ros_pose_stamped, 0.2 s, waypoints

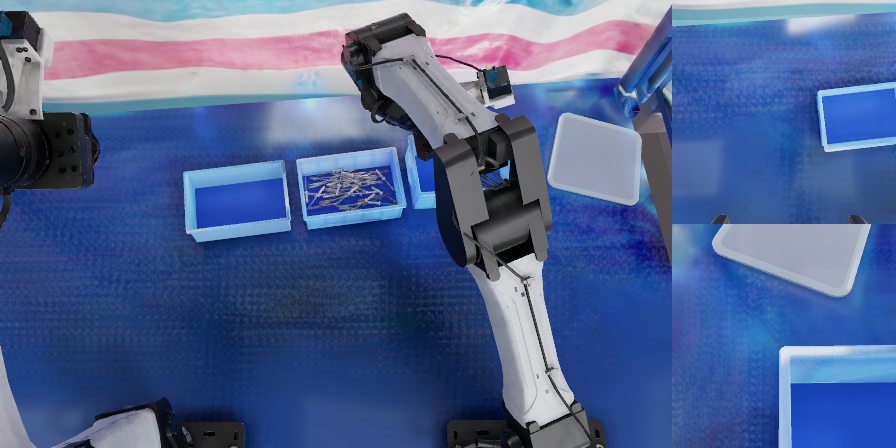R 419 -180 70, 2 -72 -70, -99 -9 6, 3. L 281 275 311, 47 1 -88, 0 -100 -1, 51. Camera 1 1 851, 35 1 -94, 0 -100 -1
right_pose: {position: {x: 0.4191, y: -0.1804, z: 0.0703}, orientation: {x: 0.689, y: -0.612, z: 0.267, w: 0.282}}
right_gripper: {position: 0.0029}
left_pose: {position: {x: 0.2810, y: 0.2755, z: 0.3110}, orientation: {x: -0.970, y: 0.000, z: -0.242, w: 0.004}}
left_gripper: {position: 0.0514}

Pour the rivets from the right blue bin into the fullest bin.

right_pose: {position: {x: 0.4288, y: -0.1892, z: 0.0463}, orientation: {x: 0.673, y: -0.591, z: 0.330, w: 0.298}}
right_gripper: {position: 0.0000}
left_pose: {position: {x: 0.2809, y: 0.2754, z: 0.3108}, orientation: {x: -0.970, y: 0.000, z: -0.242, w: 0.004}}
left_gripper: {position: 0.0522}
